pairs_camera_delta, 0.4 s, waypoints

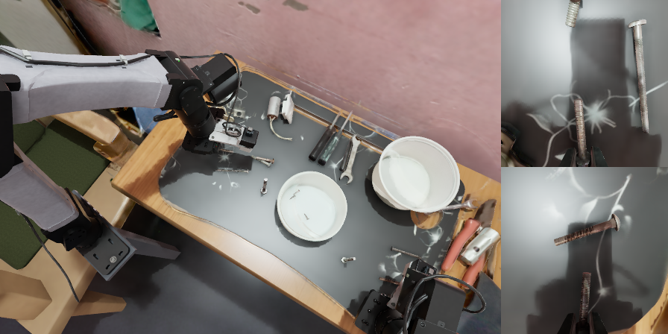R 248 270 522, 25 20 95, 82 47 -31, 12. L -84 -46 652, 16 39 91, -24 91 -35, 13. Camera 619, 0 -35 -94

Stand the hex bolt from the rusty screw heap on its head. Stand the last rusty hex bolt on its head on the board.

R: position x=+6 y=+4 z=+4 rotation rx=+2.6 ry=+5.0 rz=+2.8 grip=-7 | L: position x=-4 y=+4 z=+9 rotation rx=+0.0 ry=-1.0 rz=-0.9 grip=-6
